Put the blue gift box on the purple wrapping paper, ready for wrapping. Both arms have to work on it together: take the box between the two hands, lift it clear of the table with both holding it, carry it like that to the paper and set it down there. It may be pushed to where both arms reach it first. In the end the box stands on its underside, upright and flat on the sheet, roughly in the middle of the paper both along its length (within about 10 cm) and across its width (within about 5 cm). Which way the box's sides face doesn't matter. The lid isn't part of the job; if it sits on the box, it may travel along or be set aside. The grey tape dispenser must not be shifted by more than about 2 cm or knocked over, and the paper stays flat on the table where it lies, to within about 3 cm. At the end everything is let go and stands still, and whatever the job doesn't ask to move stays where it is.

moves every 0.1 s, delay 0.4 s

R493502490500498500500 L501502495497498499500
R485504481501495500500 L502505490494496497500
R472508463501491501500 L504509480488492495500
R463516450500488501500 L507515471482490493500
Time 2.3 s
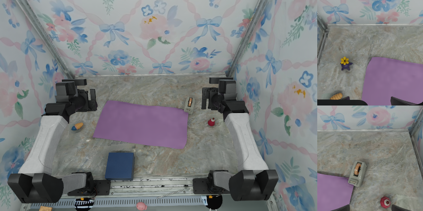C556 R562679370497565575600502503074 L412677370499570571600500501074

R456522441499486501500 L509522464476487491500
R453526437498486501500 L509528459472485490500
R454529435496487500500 L509533456469484489500
R456532435496488499500 L510535453468484489500
R459533437495490498500 L511533453469484489500
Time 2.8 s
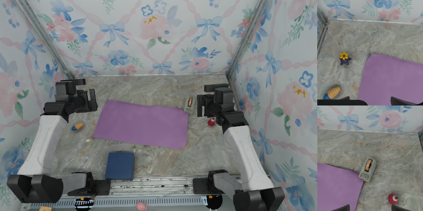C556 R552678359486560579599503515074 L414676366499574567600495507074

R462535439496493497500 L512531454469484489500
R464535443497495496500 L513530456470484489500
R465536447499497496500 L515530456469484488500
R466535453501499496500 L516531456469484488500
R463535457502499497500 L516534455468484488500
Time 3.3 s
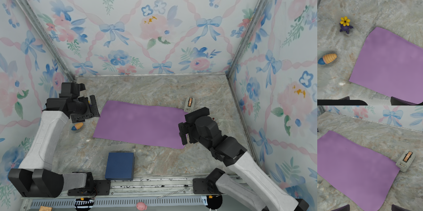C556 R528683331460556572589505546074 L417684354500591542595488527074

R458536461503498498500 L516536454467484488500
R453534462504496501500 L516535456468483487500
R445533464504494503500 L516532459469482487500
R439531464504492505500 L517531461470483487500
R438533471503491506500 L518529465471483488500
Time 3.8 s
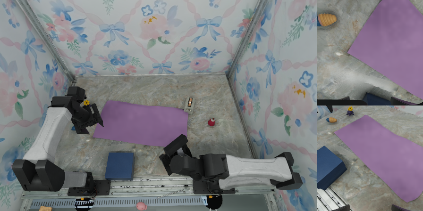C556 R508693305447559561576502565074 L422693342507599515587487547074

R439533475503489506500 L519528469473484488500
R446530486502488506500 L518523475477485489500
R453529492502487505500 L516520480480486489500
R466524497501489503500 L513515486485488491500
R476520502501491502500 L510512489488491493500
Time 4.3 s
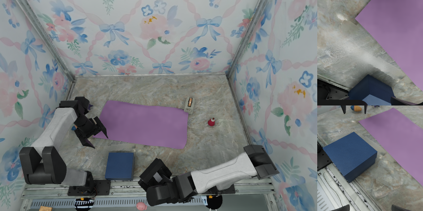C556 R487707290440557555566498575074 L427704330520597486575494566074

R489513503501495500500 L505507490491495497500
R499510503502498499500 L501504489493499499500
R505511502502499497500 L500503490494500500500
R507513502502499496500 L500503490494500500500
R508514503502500495500 L500503490494500500500
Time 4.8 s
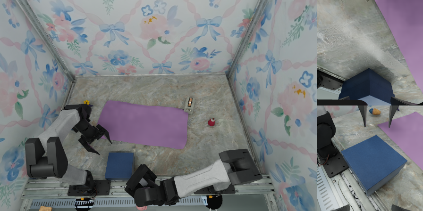C556 R471715287430552549558501581074 L431710325532591474566499575074

R508514502502500495500 L500503490494500500500
R508514502502500495500 L500503490494500500500
R508514503502500495500 L500503490494500500500
R508514503502500495500 L500503492495500500500
R508514503502500495500 L500502495497500500500
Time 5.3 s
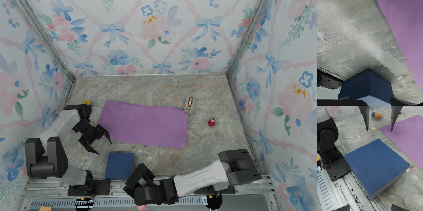C556 R470714287429551548557503582074 L431710325532591473565499576074

R508514503502500495500 L499501498
R508514503502500495500
R508514503502500495500
R508514502502500495500
R508514502502500495500
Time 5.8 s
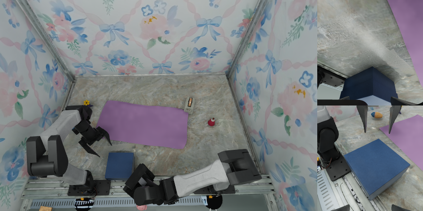C556 R470714287429551548557503582074 L431711323532589469565502576074

R508513503502500495500
R508512503502500495500
R508512503502500495500
R507512502501500495500
R507512503501500496500
R507512502501500496500
R508512502501500495500
R507511502501500496500
R507511502501500496500
R507511502501500496500
R507511502501500496500
R507511502501500496500
R506510502501500496500
R504507501501500497500
R502504501
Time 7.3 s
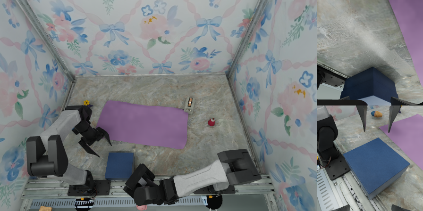C556 R470715287429551548557502582074 L431711322532589469565503576074

R502502501
R502502501
R502502501
R502502501
R502502501
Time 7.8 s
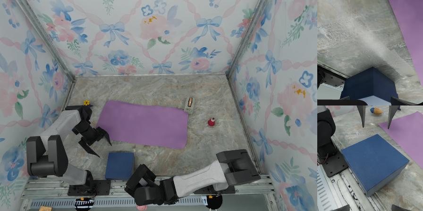C556 R471717288430553549557500582074 L431711322532589469565503576074

R502502501
R502502501
R502502501
R502502501
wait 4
R497504503 L502507499
R494508505 L503514499
R489514508 L505524498
R484516509 L506531501
R480515508499499503500 L508535502
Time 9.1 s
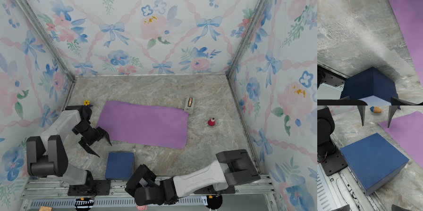C556 R472717288431553549557499582074 L431711322532589469565503576074

R478512506498498505500 L510534504503499500500
R479505502498498506500 L509525507504499500500
R480502501498498506500 L511519506505499499500
R481500500498498506500 L513514505505499499500
R482500501498498506500 L514512501504499499500
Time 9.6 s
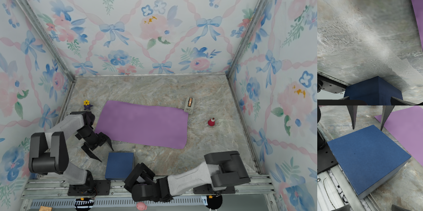C556 R470726293435556552559494581074 L431721318532588465566506575074

R482499501498498505495 L514507501503498498495
R482497500498498506495 L513504502503498498495
R483496499498498505495 L512502503503498498495
R484495501498499505495 L512500502503498498495
R484495502498499504495 L511498501503498498495
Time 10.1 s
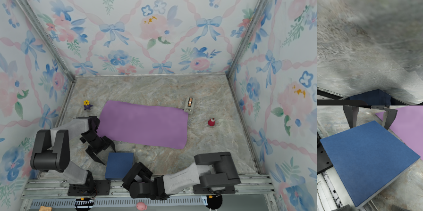C556 R467730295435555551559494581073 L434728316530589466567506574073

R484495504499499504495 L511497500503498498495
R485495505499499503495 L510496499503499498495
R486495503499499503495 L509496500502499498495
R489494504499500503495 L507496498500499498496
R489494504499501503495 L506496499500499498495
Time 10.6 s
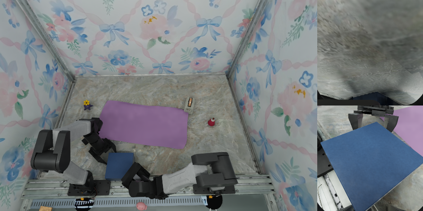C556 R465731295433554550558496581061 L437730315531589467566506575061

R490494504499501503495 L505496498
R491494506500502503500 L505496498
R492494505 L505496498
R492494505 L505496497
R492494505 L505496498
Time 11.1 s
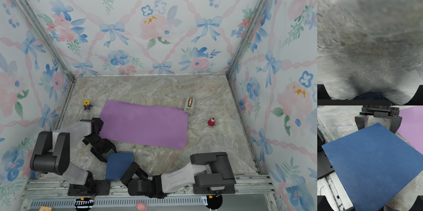C556 R463731295431555548556498583047 L438730316531590469565504576051

R492494505 L505496498
R492494505 L505496498
R492494505500502503500 L505496498
R493494504 L505496497
R493494504 L505496497
R493494504 L505496497
R493494504 L504496497
R493494504500502503500 L504496497
R493494504500502503500 L504496497
R494494504500502502500 L504496497
R495495504500502503500 L505496497
R495494504500502503500 L504496497
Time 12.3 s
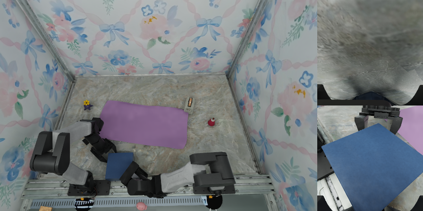C556 R463731295431555548556498583048 L438730316531590469565504576051

R495494504500501503500 L504496497
R495494504500501503500 L504496497
R495495504500502503500 L504496497
R495494504500502503500 L504496497
R495494504500502503500 L504496497
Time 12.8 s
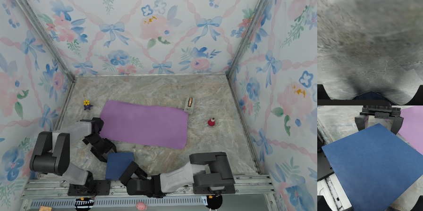C556 R462731295432555548556498583048 L438730316530590470566503575051

R495494504500501503500 L504496497
R495494504500501503500 L504497497
R495495504500501503500 L504497497
R495495504500501503500 L503497497
R495495504500501503500 L503497497
R495494504500501503500 L503497497
R495494504500501503500 L503497497
R495494504500502503500 L503497497
R495494504500501503500 L503498497
R495495504500502503500 L503498497
R495494504500501503500 L503498497
R495494504500501503500 L503498497
R493487505501502505500 L504493494497499497500
R491480506501503506500 L505487490495500497500
R490469507501503507500 L506477488494500496500
R488457508502504509500 L507468486492499496500
R489442513502503510500 L509457489491499495500
R487427517502503513500 L509451491492499496500
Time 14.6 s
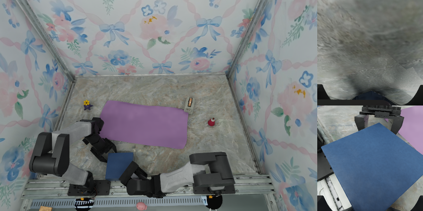C556 R462731295432555548556498583048 L438729316530591470566503575052

R491427532502499514500 L512457506492496496500
R495435544502496515500 L516466516492494496500
R499449554503493514500 L520480526491492496500
R502459558504491514500 L523489530489492496500
R502464557506489514500 L524495530489492496500
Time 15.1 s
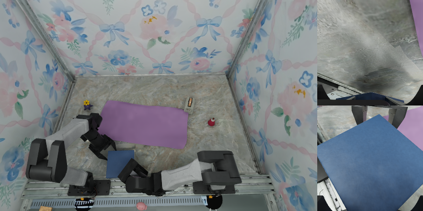C556 R464724297434557549556495583049 L439718318532590471565501576052

R501465558507488515500 L525495531491493496500
R500465558509487515500 L525495532492494495500
R499464558510486515500 L526495533493494495500
R499464557511485514500 L527496533493495495500
R498465556511484513500 L527496533494496496500
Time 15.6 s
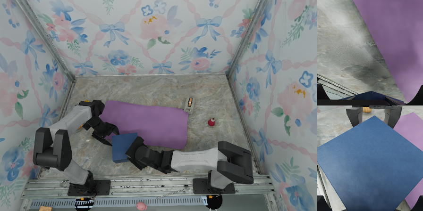C556 R471717318431559542551498586049 L444713336535590475555501584053

R496467557511483512500 L525497534495496496500
R494467557512483511500 L524498536495496497500
R495467556512482511500 L525499535495496497500
R496469555512482510500 L527500535495496497500
R494477548511484509500 L526507531496498497500
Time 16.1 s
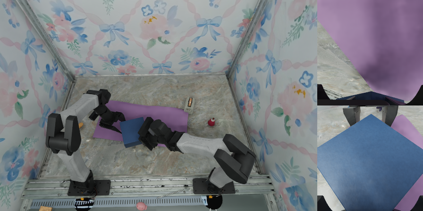C556 R480717340426559533542501591049 L452712355540589479544501590053

R492484541511486508500 L525513527496501497500
R487492526510488508500 L521522514496503497500
R484498517510490508500 L518529505496505497500
R481500510510492508500 L513531499498505498500
R480499510512494508500 L510531501501505498500
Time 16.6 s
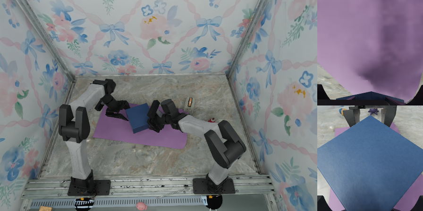C556 R487718363421556525532502595049 L457713374543589484534501594053

R482497509512496508500 L508530502503505499500
R483497508511496508500 L506530504504505499500
R486497506509497506500 L502527506504505501500
R489499503507498505500 L499526507505505502500
R492496500505498503508 L495520506504505503507
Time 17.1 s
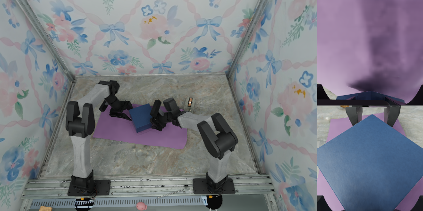C556 R489727367421557520527504596049 L459721377543588481532505595053

R496498497502498502508 L492517506504504504507
R496499495501498501505 L492517507504504505505
R495499493 L490518508505504506500
R495499493 L490518508505504506500
R496499493 L490518508505504506500
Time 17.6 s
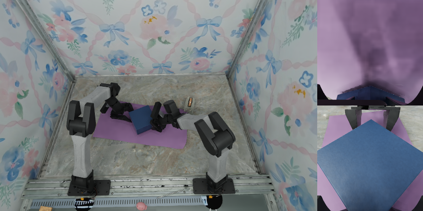C556 R489730367420556522527502596055 L460725377543588480532506594058

R496499493 L490518508505504506500
R495499493 L490518508505504506500
R496499493 L490518508504503506500
R496499493 L491516508504502506500
R496499494 L492511507503501505500
R495499494 L493506508504500504500
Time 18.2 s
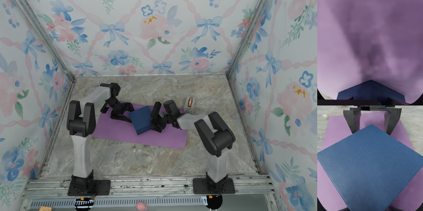C556 R489730367420556522527502596057 L460725377544588480534505594061

R495499494 L493505508504500504500
R495499494 L493505508504500504500
R495499493 L493505507503499504500
R495499494 L493505507503499504500
R496499494 L493505507503499504500
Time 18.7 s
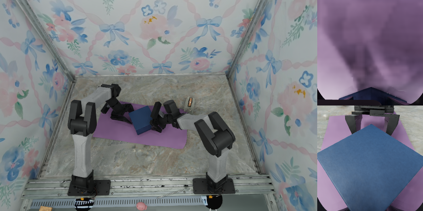C556 R489730367420556521527502596057 L459728377542588479536505593061

R496499494 L493505507503499504500
R496499494 L493505507503499504500
R496499494 L493505507503499504500
R496499494 L494504506503499504500
R498499495 L496503506502499503500
R498499495 L497502505
R498499496 L498501504
R499499496 L499500504
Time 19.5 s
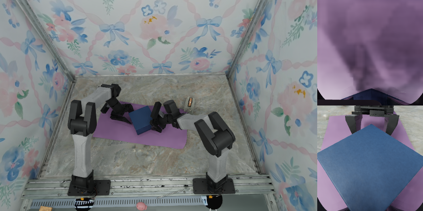C556 R489730367420556522527502596057 L459729377540589479537505593061

R499499496 L499500504
R499499496 L499500504
R499499496 L499500504
R499499496 L499500504
R499499496 L499500504
R499499496 L500500504
R499499497 L500499503
R499498497 L501499504
R499498497 L501498504
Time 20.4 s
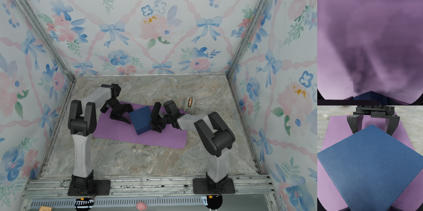C556 R489730367420555521527501596057 L458729377538590480537505593061

R499498497 L501498504
R499498497 L500498504
R499498497 L500498504
R499498497 L501498504
R499498498 L501498504
R500499498 L501498504
L501498504
L500498504
R502498499500500500516 L499497504502499500514
R504498498500500500517 L497497505502500500514
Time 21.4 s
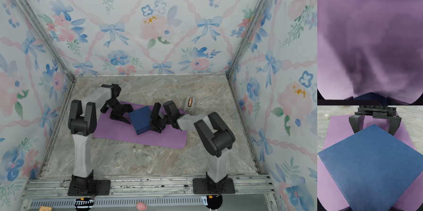C556 R488730367419555521526501597057 L458730377538590480537506593061

R510497497500500500508 L492497506501500500507
R515496497 L487495507
R520492497500500499500 L479492508501500502500
R525490497 L475490507501500504500
R527482497498501497500 L474481505502501508500
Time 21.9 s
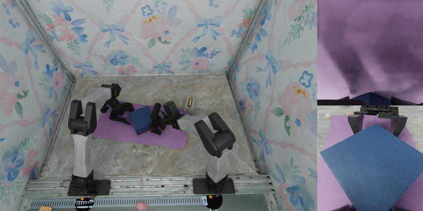C556 R489730366419555521526501597074 L458730378538590481537505593075

R527476495497501495500 L475474504503501511500
R525470494496500492500 L477464502503501515500
R523464496497500490500 L477457499504501517500
R521465500498500490500 L478455497504500517500
R522470500498501489500 L479456493503500516500
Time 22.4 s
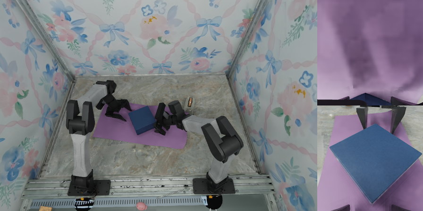C556 R495726364420556521526500597073 L451726383534593485535502594074

R521483499496502490500 L484462491502499513500
R519492498496503491500 L489468491502500510500
R513498499496503495500 L496477493502501504500
R507499502497503498500 L501483496503501500500
R504497506 L502484498503501498500
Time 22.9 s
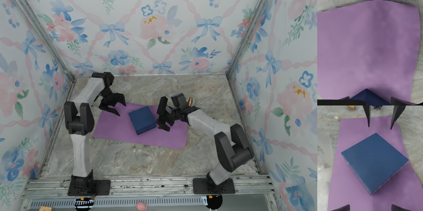C556 R501711362424562519523499597073 L443716386516598489535505594074

R503495508 L502484498504501498500
R503495508 L502484498504501498500
R503495508 L502485498504501498500
R503495508 L502485498503501498500
R503495508 L502485498503501498500
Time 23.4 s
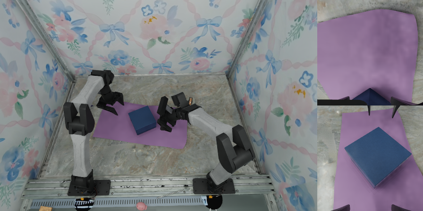C556 R503711360427566516523502597073 L441714385511599488535507594074

R503496508 L502484497503501498500
R502498506 L502484497503501498500
R502501503 L502484497503501498500
R501502501 L502485497503501498500
R501502501 L502485497503501498500
R501502501 L502486497503501498500
R501502501 L502488497
R501502501 L502489497
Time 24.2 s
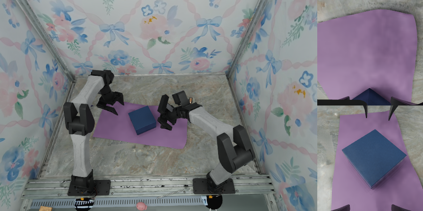C556 R503709361427566518525501597073 L441713385511599488535507594074

R501502501 L502490497
R501502501 L502490497
R501502502 L502490497
R501502501 L502490497
R501502501 L502491497
R501502501 L502494498
R501502501 L501499498
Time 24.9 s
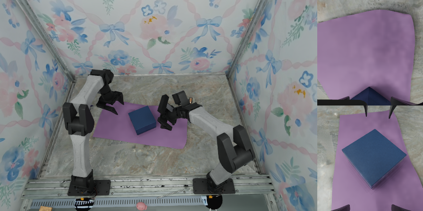C556 R503709361427566518525501597073 L441712385511599490535506594074

R501502501 L501502498
R500502501 L500502498
R500502501 L500502498
R500502501 L500502498
R500502501 L500502498
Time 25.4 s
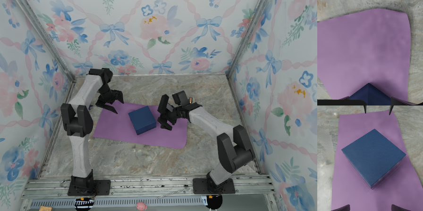C556 R504709362427566519525501597073 L442709385512599492535503594074

R500502500 L500502498
R500502500 L500502499
R500502500
R500502500
R500502500
R500502500
R500502500
R500502500
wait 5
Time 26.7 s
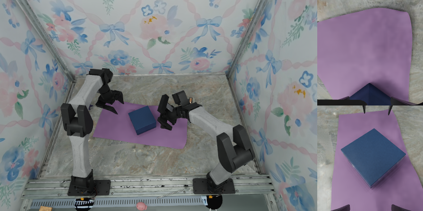C556 R504710362427566518526501597073 L442709385513599491535504593074

hold
hold
hold
hold
hold
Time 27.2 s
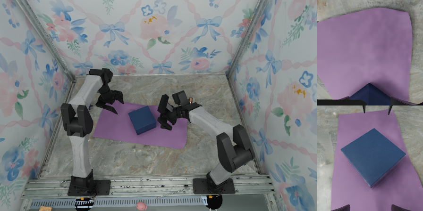C556 R504710362427566518526501597073 L442709385513599491535504593074

done
